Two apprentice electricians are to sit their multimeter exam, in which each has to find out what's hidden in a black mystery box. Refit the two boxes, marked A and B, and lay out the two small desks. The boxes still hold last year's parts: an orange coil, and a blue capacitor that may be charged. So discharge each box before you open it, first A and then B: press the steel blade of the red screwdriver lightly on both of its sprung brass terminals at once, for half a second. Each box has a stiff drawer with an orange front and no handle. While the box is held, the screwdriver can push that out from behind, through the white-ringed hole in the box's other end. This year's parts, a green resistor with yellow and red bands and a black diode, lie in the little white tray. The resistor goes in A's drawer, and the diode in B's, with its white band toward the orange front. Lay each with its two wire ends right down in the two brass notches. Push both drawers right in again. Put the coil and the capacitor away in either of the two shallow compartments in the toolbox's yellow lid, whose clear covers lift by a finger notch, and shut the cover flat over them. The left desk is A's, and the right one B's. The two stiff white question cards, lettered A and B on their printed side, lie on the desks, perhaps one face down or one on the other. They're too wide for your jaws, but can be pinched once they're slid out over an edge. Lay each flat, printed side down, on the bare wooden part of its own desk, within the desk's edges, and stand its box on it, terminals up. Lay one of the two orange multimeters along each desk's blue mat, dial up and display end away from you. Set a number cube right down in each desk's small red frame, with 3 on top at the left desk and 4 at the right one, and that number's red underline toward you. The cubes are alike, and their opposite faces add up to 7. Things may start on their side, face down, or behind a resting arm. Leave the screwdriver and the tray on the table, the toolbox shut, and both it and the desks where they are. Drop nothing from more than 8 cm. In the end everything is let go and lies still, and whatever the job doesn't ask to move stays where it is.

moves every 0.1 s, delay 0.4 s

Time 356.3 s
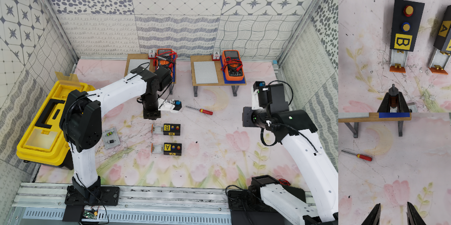C558 R572666349502581558600499498036 L477687363502600502521501402011

L446476500500432491490
L446475500501432490490
L446474500501432490490
L446474501501432490490
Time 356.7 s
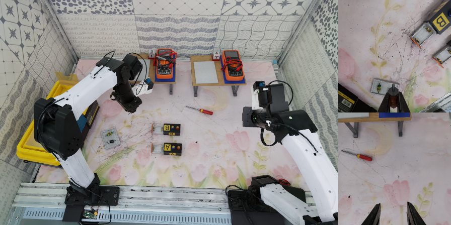C558 R572666349502581558600499498036 L457679365506600503578497437011

L446475501501433489490
L446474503502433489490
L446470505503433489490
L446467507505433489490
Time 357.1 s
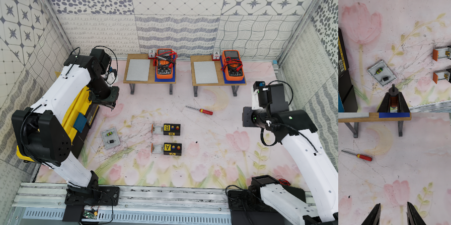C558 R572666349502581558600499498036 L437673367510599509599489501011

L445467507505434488490
L442474512505434487490
L439481519504434486490
L446497532503446488490
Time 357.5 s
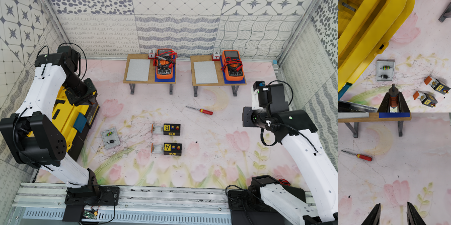C558 R572666349502581558600499498036 L415667369512598518568479570011

L454508540502458490490
L470511539502473494490
L480507535503484497490
L489499522504491500490
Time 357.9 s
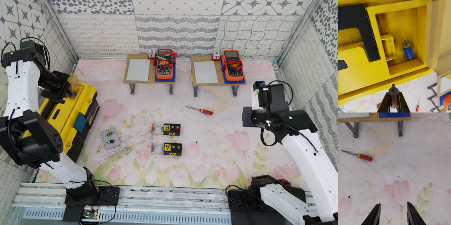C558 R572666349502581558600499498036 L398663373509596526517473595011

L494493513504495502490
L496491507504496502490
L497491506503497502490
L497491505503498502490
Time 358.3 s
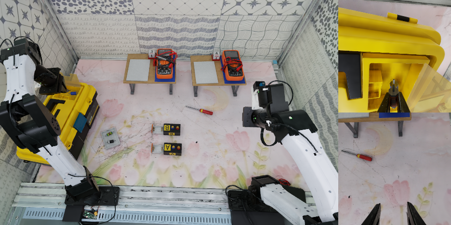C558 R572666349502581558600499498036 L391669383510596526496474596011

L497491505503498503490
L497493504503499502490
L498495503
L498495501
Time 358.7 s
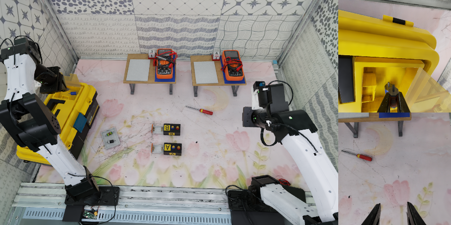C558 R572666349502581558600499498036 L391669384510596527494473596011

L499496501
L499497500
L500498499
hold
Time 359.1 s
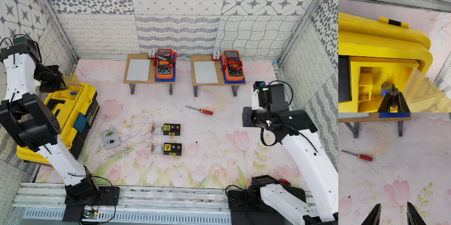C558 R572666349502581558600499498036 L390668385509595530493471595011

hold
hold
hold
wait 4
L500502500
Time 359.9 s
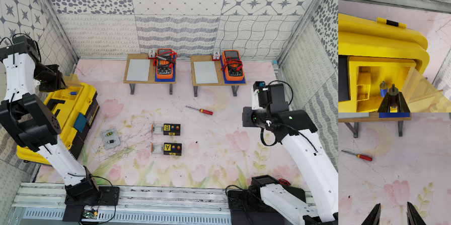C558 R572666349502581558600499498036 L390667385508595530493470595011

L500502500
L500502500
L500502500
L500502500
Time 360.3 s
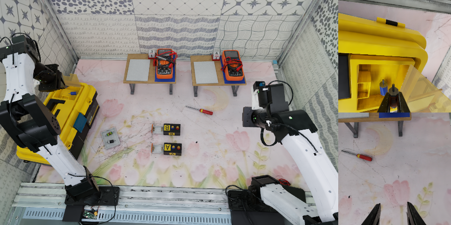C558 R572666349502581558600499498036 L390667385508595531493470595011

L500509500
L500517500
L500522500
L500519501
L499512503
L499507504502500502490
L499505502
L499504501
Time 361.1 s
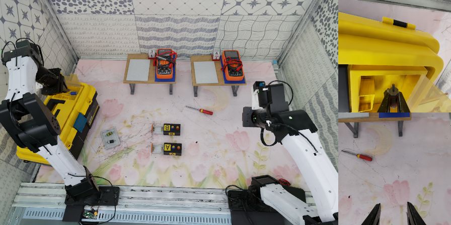C558 R572666349502581558600499498036 L391674384509595528493472596011

L500504499499500500514
L500504499499500500508
L500504499499500500506
L500503499
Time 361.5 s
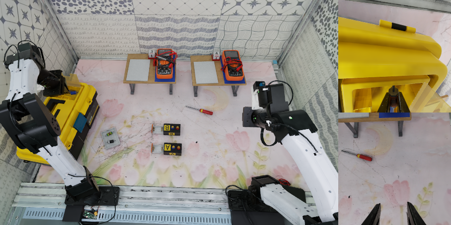C558 R572666349502581558600499498036 L390675385508595531493470595011

L500503499
L501502500
hold
hold
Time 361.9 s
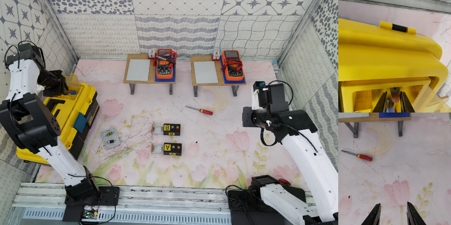C558 R572666349502581558600499498036 L390675385508595530493470595019

hold
hold
hold
L499490496
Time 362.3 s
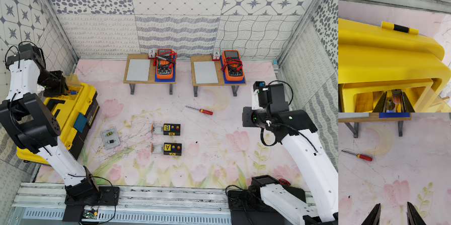C558 R572666349502581558600499498036 L390675385508595530493471595019

L498480492
L497470489
L497462488
L500454490501500500480
L504449491501500500480
L517447507505498502494
L529454521508495503500
L536474531509493503500
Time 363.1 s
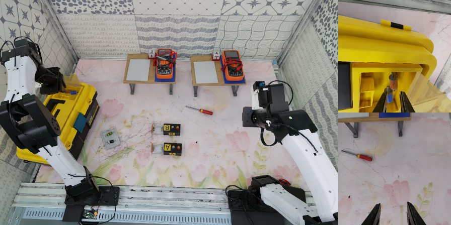C558 R572666349502581558600499498036 L390667384507595531493470595006

L536486535510491504500
L522493531510489504500
L512493526510489505500
L501490517509491504500
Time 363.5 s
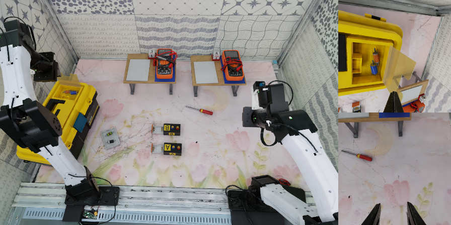C558 R572666349502581558600499498036 L397650389503591540495460591000

L496488510507493503500
L493489504505495502500
L494490502504497501500
L495490501504498501500
